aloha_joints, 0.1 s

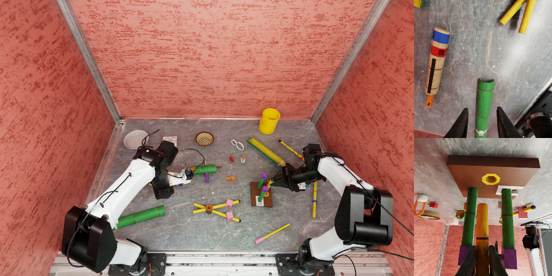R joints -8 90 59 -59 -47 86, 277 -219 117, 10 71 -70, -100 8 -5, 13. L joints -22 81 67 -74 1 46, 220 213 138, 2 -2 -100, -93 -38 -1, 33. Camera -116 61 883, 63 -1 -77, 0 -100 1
[-0.384, 1.415, 1.171, -1.291, 0.017, 0.798, 0.35, -0.131, 1.573, 1.035, -1.027, -0.816, 1.498, 0.14]

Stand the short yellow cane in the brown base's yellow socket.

[-0.384, 1.415, 1.171, -1.291, 0.017, 0.798, 0.36, -0.118, 1.611, 0.990, -0.978, -0.786, 1.517, 0.00]
